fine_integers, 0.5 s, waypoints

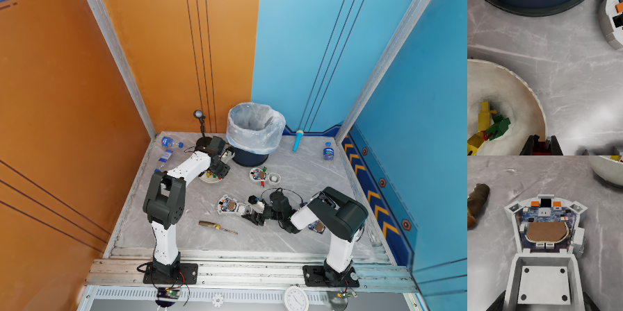R 252 14 18, 25 86 -44, 96 -29 -1, 54. L 417 124 86, 31 -25 -92, -60 -80 2, 13. Camera -119 75 865, 64 0 -77, 1 -100 1
25205,1377,1827,-17955,-13300,-11102,5389,41705,12439,8601,27963,-9202,5682,1302

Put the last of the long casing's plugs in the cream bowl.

24546,642,198,-18550,-13256,-10321,1272,45556,17194,9276,25834,-9629,9008,0
